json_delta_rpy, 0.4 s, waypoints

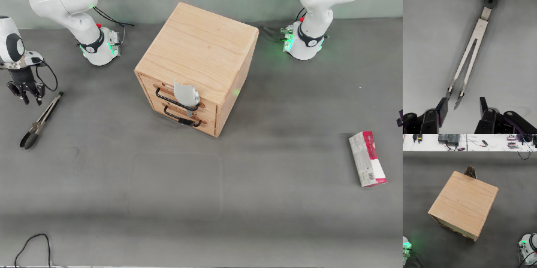R 334 -209 124, 47 -15 -87, 5 99 -15, 49. Camera 848 541 1043, -34 -2 -94, 3 100 -3

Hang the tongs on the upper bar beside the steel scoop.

{"arm": {"position": {"x": -80.2, "y": 25.5, "z": -24.6}, "rotation": {"roll": 9.8, "pitch": 8.8, "yaw": -19.6}, "grip": 0.55}}
